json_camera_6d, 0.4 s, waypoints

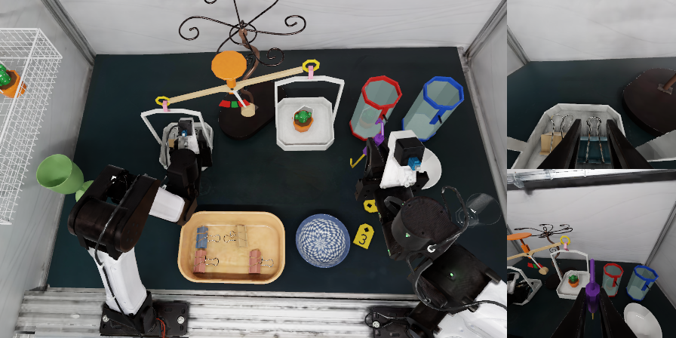R 214 -42 608, -8 -88 47, 99 -10 -2, 14. L -161 -92 947, -3 -77 63, 100 -3 1, 31. Camera 876, -7 -39 -92
{"right": {"position": [0.214, -0.042, 0.608], "rotation": [-0.065, -0.470, -0.881, 0.994, -0.104, -0.017], "gripper": 0.014}, "left": {"position": [-0.161, -0.092, 0.947], "rotation": [-0.014, -0.633, -0.774, 1.000, -0.030, 0.006], "gripper": 0.031}}

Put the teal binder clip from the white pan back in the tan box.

{"right": {"position": [0.214, -0.042, 0.608], "rotation": [-0.064, -0.469, -0.881, 0.994, -0.103, -0.018], "gripper": 0.000}, "left": {"position": [-0.164, -0.089, 0.944], "rotation": [-0.042, -0.625, -0.780, 0.999, -0.021, -0.036], "gripper": 0.032}}
